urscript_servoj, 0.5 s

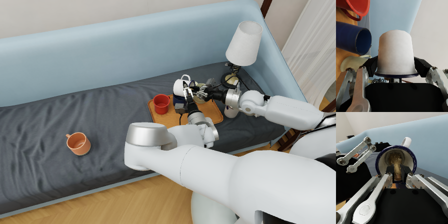R joints -39 73 -21 74 32 -1 -5, 590 113 200, 67 70 -24, 70 -71 -9, 20. L joints 7 -56 85 -83 152 -30 63, 607 127 198, 99 -11 -11, 13 19 97, 83. Camera 12 406 974, 52 -17 -84, -31 -95 0
servoj([-0.6824, 1.2736, -0.3608, 1.2959, 0.5569, -0.0100, -0.0926]) # right
rq_move(205) # right
servoj([0.1175, -0.9833, 1.4918, -1.4445, 2.6565, -0.5209, 1.1029]) # left
rq_move(42) # left

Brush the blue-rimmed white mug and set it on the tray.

servoj([-0.5447, 1.1884, -0.6018, 1.2972, 0.0563, 0.0631, 0.0570]) # right
rq_move(255) # right
servoj([0.1175, -0.9837, 1.4918, -1.4457, 2.6575, -0.5203, 1.1031]) # left
rq_move(146) # left
